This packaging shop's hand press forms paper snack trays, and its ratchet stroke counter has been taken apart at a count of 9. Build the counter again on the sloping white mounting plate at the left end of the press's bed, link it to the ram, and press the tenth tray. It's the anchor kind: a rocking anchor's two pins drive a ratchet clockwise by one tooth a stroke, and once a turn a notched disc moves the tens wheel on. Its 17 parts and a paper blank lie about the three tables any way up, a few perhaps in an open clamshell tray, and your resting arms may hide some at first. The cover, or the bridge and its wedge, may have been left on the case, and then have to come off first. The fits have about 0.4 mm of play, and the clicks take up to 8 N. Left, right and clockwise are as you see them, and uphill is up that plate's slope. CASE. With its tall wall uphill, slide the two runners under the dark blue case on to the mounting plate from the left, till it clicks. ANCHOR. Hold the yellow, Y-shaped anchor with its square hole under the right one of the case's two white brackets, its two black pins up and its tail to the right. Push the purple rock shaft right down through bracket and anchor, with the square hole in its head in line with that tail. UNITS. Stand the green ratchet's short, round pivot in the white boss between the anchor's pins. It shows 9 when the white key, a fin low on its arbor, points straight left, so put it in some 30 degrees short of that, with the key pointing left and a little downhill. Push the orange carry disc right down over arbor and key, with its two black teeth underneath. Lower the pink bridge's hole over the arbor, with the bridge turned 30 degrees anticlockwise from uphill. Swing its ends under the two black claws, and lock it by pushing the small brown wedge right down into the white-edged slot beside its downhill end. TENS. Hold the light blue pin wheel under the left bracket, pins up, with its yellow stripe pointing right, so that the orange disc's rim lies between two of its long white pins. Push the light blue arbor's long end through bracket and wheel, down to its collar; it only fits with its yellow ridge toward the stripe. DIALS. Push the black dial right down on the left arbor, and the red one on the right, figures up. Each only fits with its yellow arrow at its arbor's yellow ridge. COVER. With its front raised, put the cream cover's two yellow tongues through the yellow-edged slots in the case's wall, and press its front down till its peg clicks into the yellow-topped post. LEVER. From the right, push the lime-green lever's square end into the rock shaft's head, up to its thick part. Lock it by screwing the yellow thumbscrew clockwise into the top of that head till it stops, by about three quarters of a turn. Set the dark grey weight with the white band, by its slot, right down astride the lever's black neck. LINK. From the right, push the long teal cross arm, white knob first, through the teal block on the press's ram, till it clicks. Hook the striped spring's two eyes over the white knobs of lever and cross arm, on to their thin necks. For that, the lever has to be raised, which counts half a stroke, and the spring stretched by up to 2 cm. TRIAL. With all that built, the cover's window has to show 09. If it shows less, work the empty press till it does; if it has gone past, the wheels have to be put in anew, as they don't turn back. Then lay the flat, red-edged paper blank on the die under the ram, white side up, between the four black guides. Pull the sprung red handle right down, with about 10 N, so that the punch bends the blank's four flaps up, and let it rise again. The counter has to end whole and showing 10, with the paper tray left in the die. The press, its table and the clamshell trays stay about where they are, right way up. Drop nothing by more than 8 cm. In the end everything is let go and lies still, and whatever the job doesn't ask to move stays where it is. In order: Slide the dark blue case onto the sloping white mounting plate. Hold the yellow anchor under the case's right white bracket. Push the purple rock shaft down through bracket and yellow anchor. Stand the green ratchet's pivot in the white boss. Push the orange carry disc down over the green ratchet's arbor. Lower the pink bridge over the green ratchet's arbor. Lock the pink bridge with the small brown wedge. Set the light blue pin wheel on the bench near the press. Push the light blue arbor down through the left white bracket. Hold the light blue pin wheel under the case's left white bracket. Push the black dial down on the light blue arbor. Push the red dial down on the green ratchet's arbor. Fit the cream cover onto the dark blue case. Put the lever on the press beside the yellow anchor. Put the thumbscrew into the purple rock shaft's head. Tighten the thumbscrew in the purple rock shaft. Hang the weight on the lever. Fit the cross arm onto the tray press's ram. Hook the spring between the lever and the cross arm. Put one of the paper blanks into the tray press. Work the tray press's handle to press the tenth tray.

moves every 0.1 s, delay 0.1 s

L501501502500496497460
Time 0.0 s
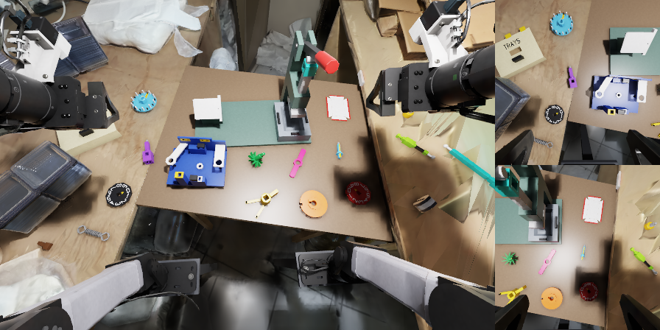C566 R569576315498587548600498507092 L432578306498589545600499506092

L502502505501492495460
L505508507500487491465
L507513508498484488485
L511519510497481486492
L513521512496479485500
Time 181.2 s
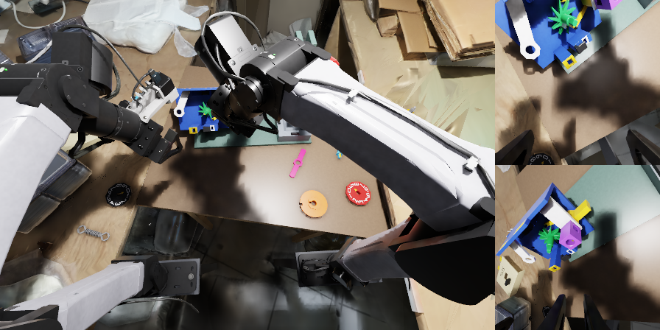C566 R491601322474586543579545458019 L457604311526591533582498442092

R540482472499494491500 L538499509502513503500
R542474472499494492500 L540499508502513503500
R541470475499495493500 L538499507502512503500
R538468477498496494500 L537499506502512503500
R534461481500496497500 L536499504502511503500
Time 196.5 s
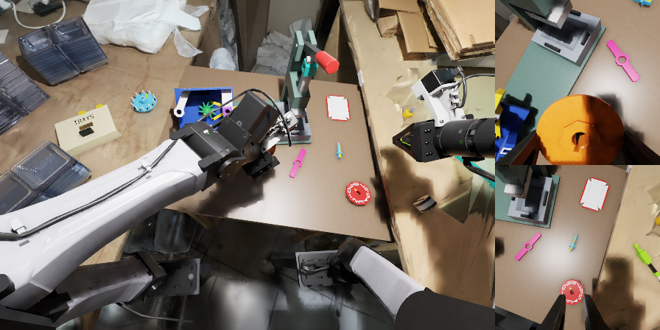C566 R583596307488586550597499524019 L509616313532579552556528422077

L463475519518486491490
L465476518518486491490
L468477517518487492490
L470477518518487492490
L473478521518488492490
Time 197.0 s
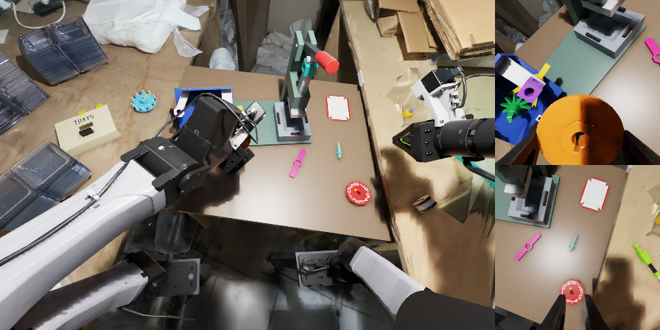C566 R583596307488586550597499524019 L494611316526570566569534436077

L476479524519488492490
L480481527518489493490
L482483529518489494490
L483484530518489494490
L483487530517490495490
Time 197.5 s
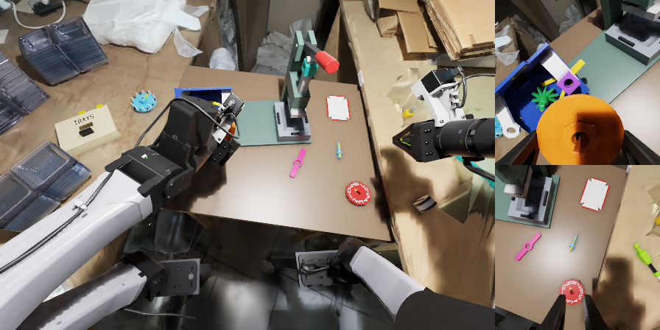C566 R583596307488586550597499524019 L485609322520561577578537450077

L484491528515490496490
L484494527513491496490
L485495524512492497490
L484496522512492497490
L488497519511494498490
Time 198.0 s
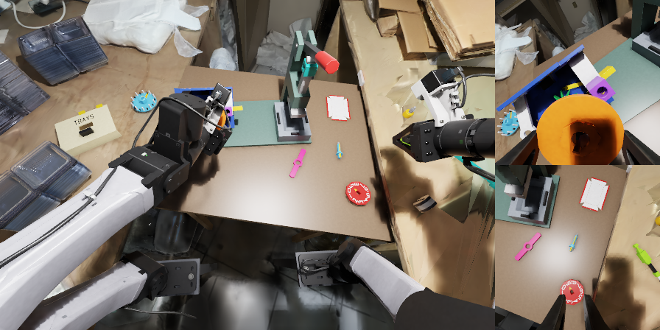C566 R583596307488586550597499524019 L479609330514554583584539461077

L492499517510496498490
L494500516508497498490
L495501516508498499490
L497499513507498499490
L499500511507499499490
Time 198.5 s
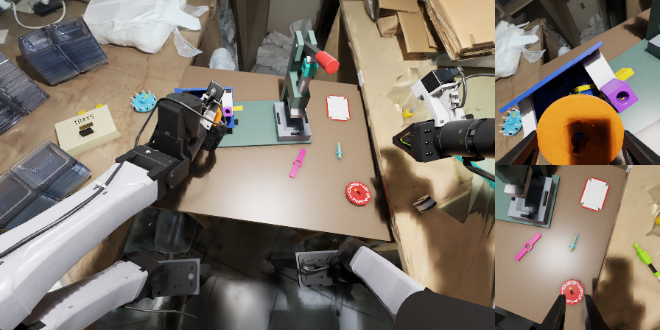C566 R583596307488586550597499524019 L476612334511551585586539466077

L499500510507500499490
L499499510506500499490
L498500509506500499490
L499500508506500500490
L499500507505500500490
